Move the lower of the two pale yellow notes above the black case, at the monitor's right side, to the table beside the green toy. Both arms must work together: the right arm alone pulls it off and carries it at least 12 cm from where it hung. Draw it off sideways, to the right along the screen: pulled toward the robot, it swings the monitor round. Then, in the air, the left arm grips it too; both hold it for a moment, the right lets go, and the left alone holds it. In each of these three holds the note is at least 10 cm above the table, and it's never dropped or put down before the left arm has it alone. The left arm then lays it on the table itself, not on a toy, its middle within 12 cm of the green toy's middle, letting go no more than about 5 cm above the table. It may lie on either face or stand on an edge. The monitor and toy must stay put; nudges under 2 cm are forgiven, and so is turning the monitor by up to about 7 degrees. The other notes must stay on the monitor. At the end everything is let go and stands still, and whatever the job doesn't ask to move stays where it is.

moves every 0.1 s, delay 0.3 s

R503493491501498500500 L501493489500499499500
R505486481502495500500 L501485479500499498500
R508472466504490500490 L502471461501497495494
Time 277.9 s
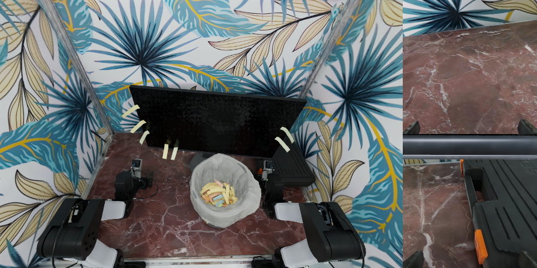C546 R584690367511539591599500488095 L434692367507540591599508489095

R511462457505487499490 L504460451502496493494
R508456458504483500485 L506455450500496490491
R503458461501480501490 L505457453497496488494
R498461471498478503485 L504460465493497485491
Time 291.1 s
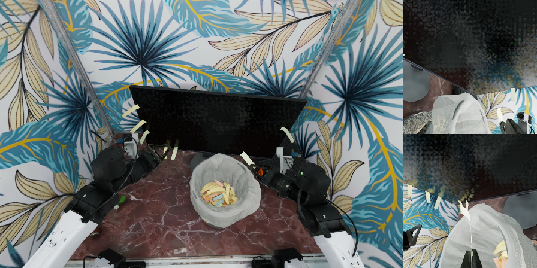C546 R548630336436526572555581521001 L475620342560521577546412488069

R461468502498491520500 L520503502496505489500
R458466503497492521500 L522503502495506488500
R463466499499492519500 L519504502496505490500
R460463498499491521500 L520504502495506489500
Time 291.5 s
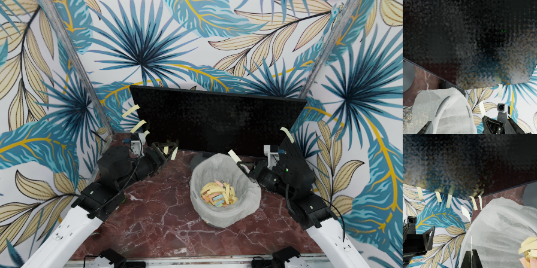C546 R538630340431524568542590511001 L482618342567517573535407490069

R459462500498491523500 L522503501495506487500
R463465499500491519500 L519502501496505489500
R461466498499490520500 L520503501496506489500
R462463498499491521500 L520501501495506488500
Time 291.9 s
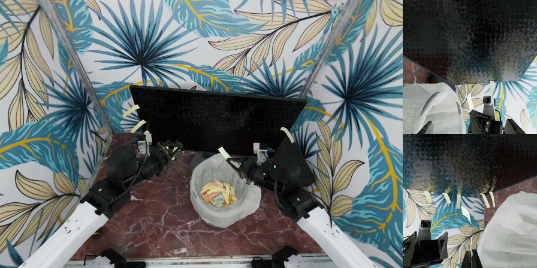C546 R528628343426519565528596503001 L488618343572513568524403492069

R461462497499491521500 L523502501495507487505
R464465496499491519500 L525503500494507486505
R476467494502492515500 L526503507496505490500
R485468492504493511500 L525502512498503493500
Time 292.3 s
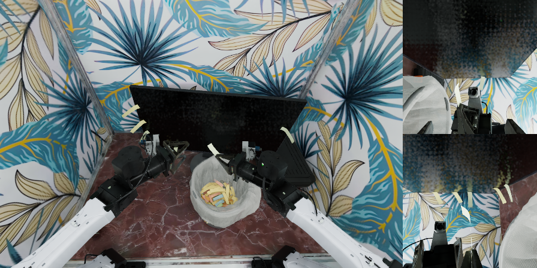C546 R517627345421513560514599496001 L495618343577507563513401496071

R489470490506493508500 L518501513500501496500
R490473489506493507500 L514494512502499497500
R489475488506492506500 L511488510504499496500
R489477488506492505500 L511487511504499497500
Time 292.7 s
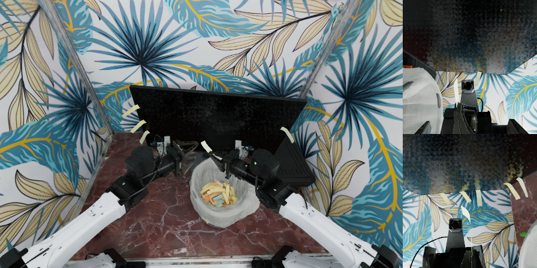C546 R514625346421509560506600493001 L503622345581507558507400502073

R489478488506492505500 L509493511503498498500
R489478488506492505500 L508495510
R489479488505492504500 L505495507
R489480488505492504500 L505495507
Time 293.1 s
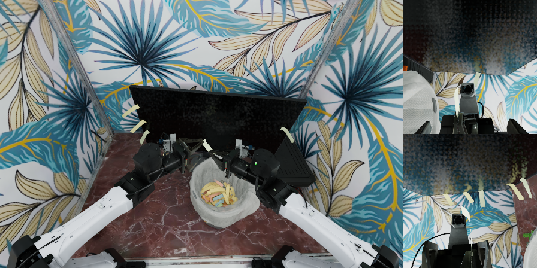C546 R514624346421508561505600493001 L507620348581505558505400501073

R489480488505492504500 L505496508
R489480488505492504500 L506496509
R489480488505492504500 L505497508
R489480488505492504500 L503496506
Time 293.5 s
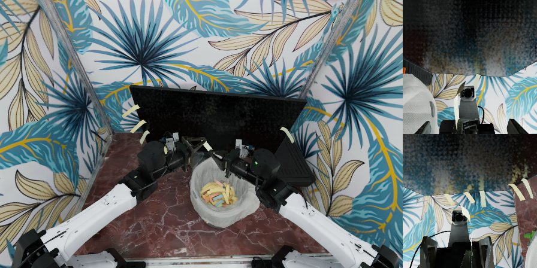C546 R514623346421507561504600494001 L508620349581504558505400500073

R491482489505493504500 L501496504
R493487492504494503500 L500496503
R496494494502496501500 L500496503
R497497496501497500500 L500497503
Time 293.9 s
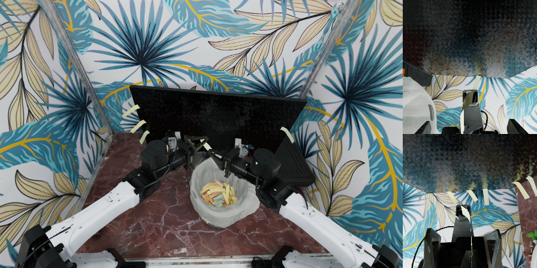C546 R512621345420505559503600496001 L510620350581504558505400500073

R498498497 L500497503
R498498497 L500497503
R498499497 L500497503
R498499497 L500497503
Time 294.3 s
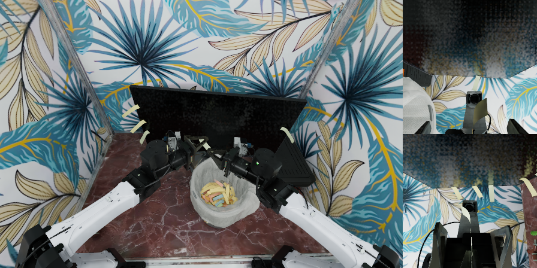C546 R512619344418502557501600498001 L510620350581504559505400500073

R498499497 L501498503
R498499497 L501499502
R498499497
R498499497
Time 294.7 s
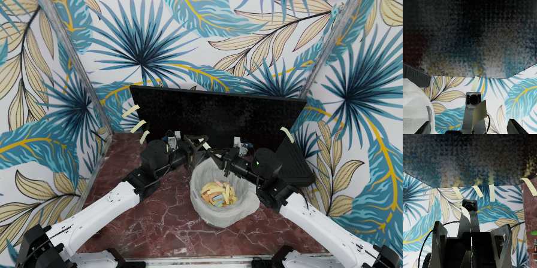C546 R512619344418502557501600498001 L510619351581503559504400499073

R498500498
R499501498
hold
hold
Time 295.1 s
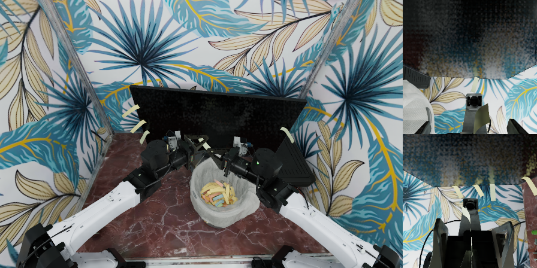C546 R511618344417502556501600498001 L510619351580503559504400499073

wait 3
L500498500500500500484
L500496500500500500484
L500496500500500500460
L500500500499500500460
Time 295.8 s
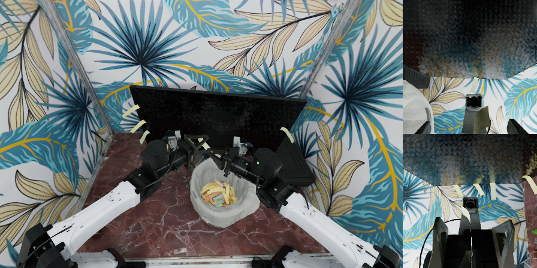C546 R511618343417501556501600498001 L510619351580502560504400499067

L500503500498500501460
L500505500498500501477
R500502500 L500504500499500501492
R500503500
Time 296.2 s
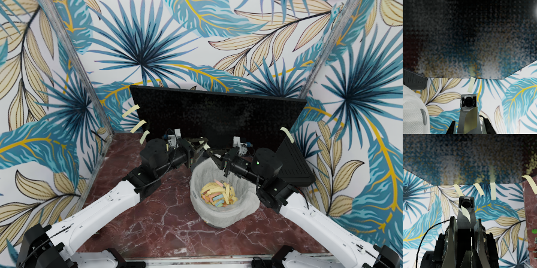C546 R511618343417501556501600499001 L510617351580501560503400498016

R500503500
R500503500
R500502500
R500502500
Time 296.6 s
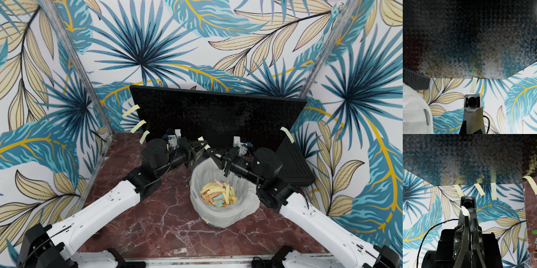C546 R511618343417502556501600498001 L510618351580503560505400497003

R500502500
R500502500
R500502500
R500502500
R500502500
R500502500
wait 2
R500501500500500500540
R500501500500500500540
R500501500500500500527
L500499500503500502499
L499499500503500502499
R501498502 L499499500503500502499
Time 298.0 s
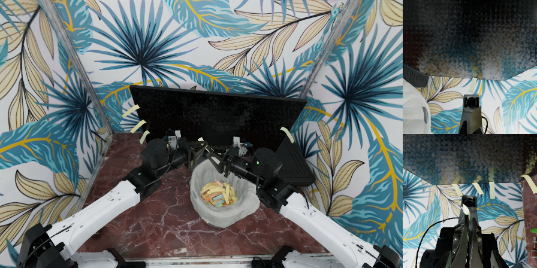C546 R511619343416503555502600498041 L510618351580503560502400502002

R501498502 L500499500503500502499
R501498502 L500499500503500502499
R507498497 L489500492504502505499
R514498493 L479500485504503507499
R519498489 L468506477504506513499
R521498488 L461512474504509518499
R517500492 L469518478503509519499
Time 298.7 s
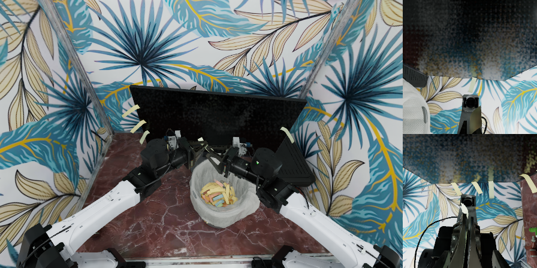C546 R511619342416503554503600499042 L509618350581503559503400502002

R517502493498502501500 L474532479501512523499
R519503493497503501500 L476540480500515526499
R523500493497506501505 L471541479500516529499
R525496494498507501505 L469534476502517529499
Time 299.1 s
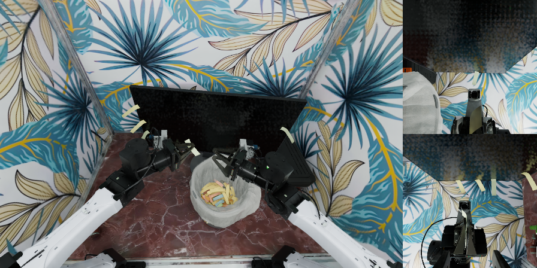C546 R516617338416501554501600500042 L498616345582508557512401497002

R525494496498509501500 L469529471503519528499
R525496499497510501500 L468531470503520527499
R524496501497511501500 L467536470502520528499
R524494502497511501500 L467541471501520528499
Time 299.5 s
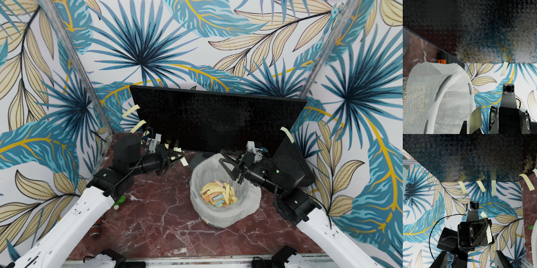C546 R522615335418500557501600501047 L488626342582530548535407498002

R521492503498510501500 L468543473500520527499
R518491503498509502500 L467544474499520526499
R513491503499508502500 L476533477499517519499
R510492503500506502500 L476531478500517518499
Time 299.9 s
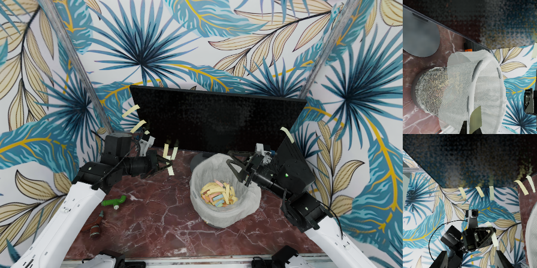C546 R528614334422502563502600499047 L478634337578550539557419490002

R508492503500505502500 L473532479500516519499
R507492503500504503500 L475527484501513517499
R507491503501504503500 L473530485500513518499
R507490503501504503500 L471532485500514519499
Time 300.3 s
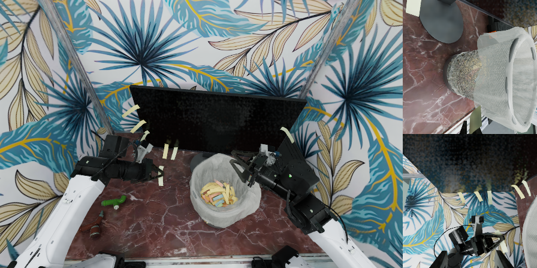C546 R530614334425504565503600497047 L468645332570566528571433482002

R506490503501504503500 L472531486499513517499
R506490503501504503500 L471536485498514518499
R507490503501504503500 L470540483497514519499
R506490502501504503500 L472537483497513518499
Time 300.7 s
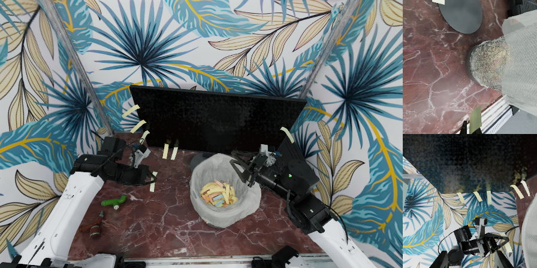C546 R531614334425504566503600497047 L461652331560576524580446474002

R506490502501504503500 L470538483497513518499
R506490502501504503500 L468538484497514519499
R506490502501503503500 L471535484497513517499
R506490502501503503500 L471535485497513518499
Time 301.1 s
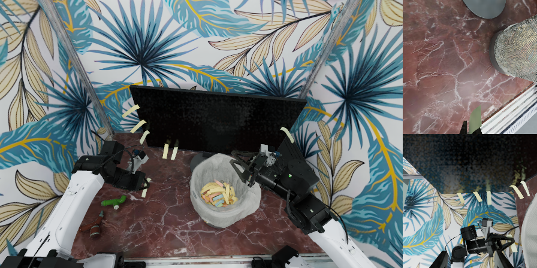C546 R531614334425504566503600497047 L453662329548585520585460466002

R505491502501503503500 L469536486498514518499
R505492502501503503500 L471532487498512516499
R504493502501503503500 L469533487498513517499
R504493501501502503500 L468533488499514518499
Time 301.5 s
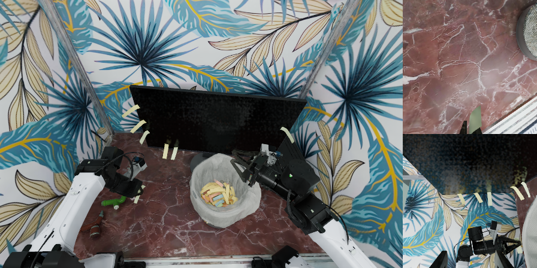C546 R531614335425504566503600498047 L444672326534593515588475459002

R504493501501502503500 L471530488498513517499
R503493501501502503500 L472532488498512516499
R503494501500502503500 L473533490499512516499
R503494502500502503500 L472538488498512516499
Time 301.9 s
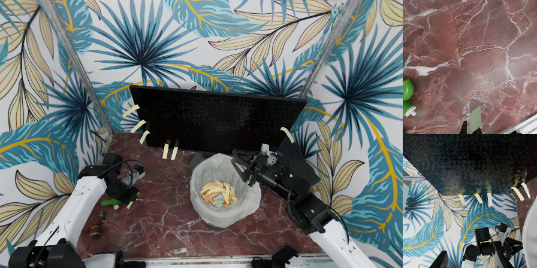C546 R531614335426504567503600498047 L436682324520597512587489451002

R503494502500502503500 L475541491499511514499
R503494502501502503500 L479542494499509511499
R503494502501502503500 L484538496499508508499
R503494501501502503500 L488535497498507506499
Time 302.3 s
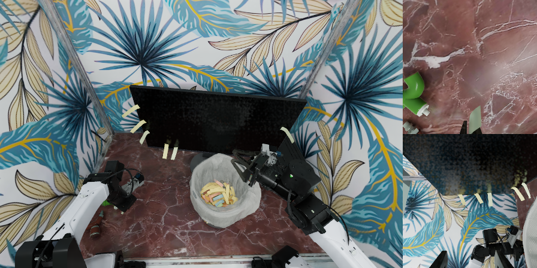C546 R531613335426504567503600498047 L429692323508599511584500445002

R503494502501502503500 L490533498498506505499
R503494502501502503500 L493529497498505503499
R503494502500502503500 L495525495497504502499
R503494502500502503500 L497518494497504501499
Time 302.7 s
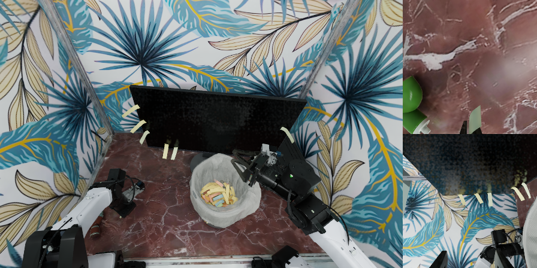C546 R531613335426504567503600498047 L425703322500599512581507442002

R503494502501502503500 L497514493497503500499
R503494502501502502500 L498510490496503500499
R503494502500502502500 L499508488495503500499
R503494502501502503500 L499507487494503500522
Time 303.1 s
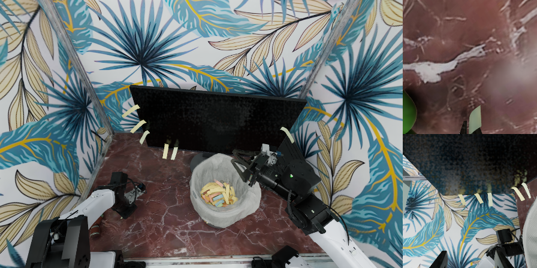C546 R531613335426504567503600498047 L424710324498599515580511441002

R503494502501502503500 L500507486493503499522
R503494502500502502500 L500507485493503499516
R503494502500502502500 L500507484493503499500
R503494502500502502500 L500507485493503499500
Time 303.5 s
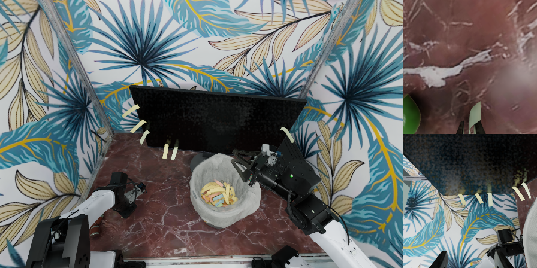C546 R531613335426504567503600498047 L424710325497599516580512441022

R503495502500502502500 L500507485493503499500
R503496502500502502500 L500497484493503499500
R503496502 L500487483493503499500
R503496502 L502477484493503499506
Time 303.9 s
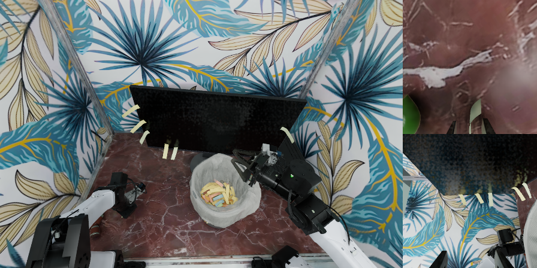C546 R531613334426503567503600498047 L424710325497599516580512441022

R503496502 L502470487494503499506
R503496502 L503472486494503499500
R502496502 L504479482493504499500
R502496502 L504488480492503499500
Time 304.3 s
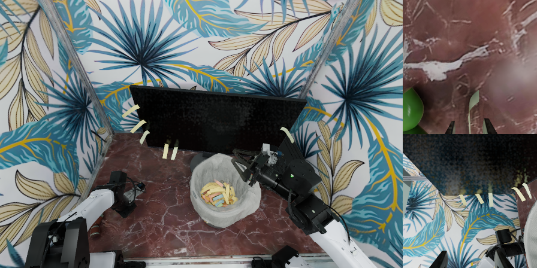C546 R532613335426503567503600498047 L424706325497599516580512441026

R503496502 L504490481492503499506
R502496502 L505490484493503499506
R502496501 L505488487494503499500
R502496501 L504488488495503499500
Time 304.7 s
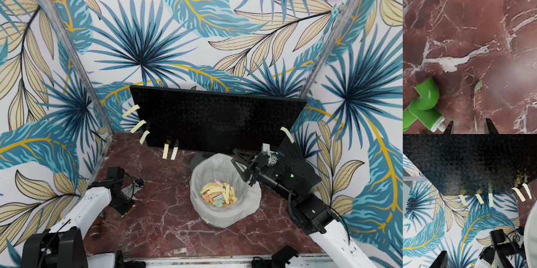C546 R532613335426503567503600498047 L424700325497599516580512441029

R502496501 L504488487495502499500
R502496501 L504489487494502499500
R502496501 L504491487495502499500
R502497501 L503493488495502499500
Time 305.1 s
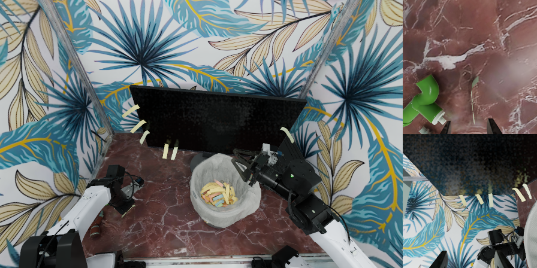C546 R532613335426503567503600498047 L424697325497599515579512440033

R502498501 L502496487495502499500
R501498501 L502497488495502499500
R501498501 L502497489495502499500
R501498501 L502497489495502499500
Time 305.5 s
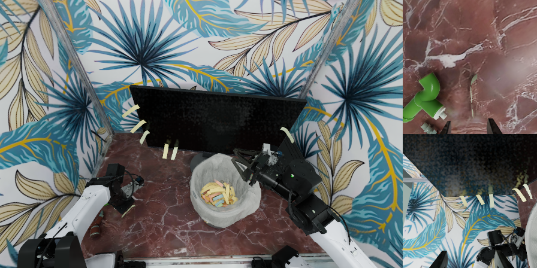C546 R532612335427503568502600497047 L425695324497599515579511440033

R501498501 L502497489496502499500
R501498501 L502497490496502499500
R501498501 L502497490496502500500
R501498500 L502498489496502499500
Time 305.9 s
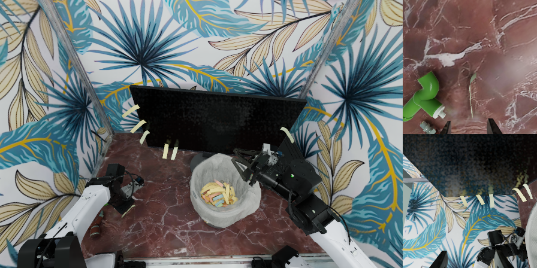C546 R532612335427503568501600497047 L425695324497599515579511440033

R500498500 L502498489495502499500
L502498489495502499500
R500498500 L502498489496502499500
R500498500 L502498490496502499500
R500498499 L502498490496502499500
L502498489495502499500
R500498499 L502498489495502499500
L502498489495502499500
R500498499 L502498490496502499500
L502498490496502499500
L502498491496502499500
L502498492497502499500
L501498492497502499500
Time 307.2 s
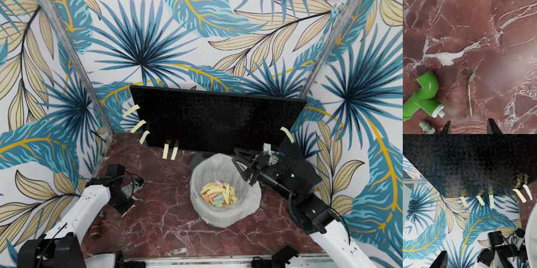C546 R532612335427503568501600497047 L425695324497599514579511440033

L501498493497502499500
L502498493497502499500
L502498493497502500500
L501498493497502499500
L501498493497502499500
L501498493497502500500
L501498493497502500500
L501498493497502499500
L501498493497502499500
L501498493497502499500
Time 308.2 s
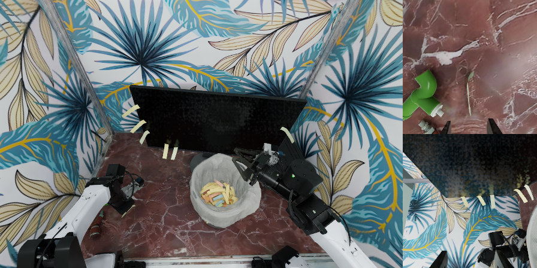C546 R532612335427502568501600498047 L425695323497599513579510440033

L501498493497502499500
L501498493497502500500
L502498494
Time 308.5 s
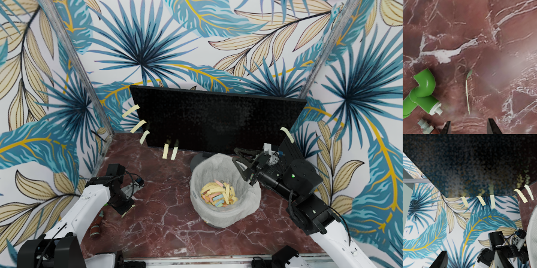C546 R532612335427502568501600498047 L425694323498599512579509440033

done
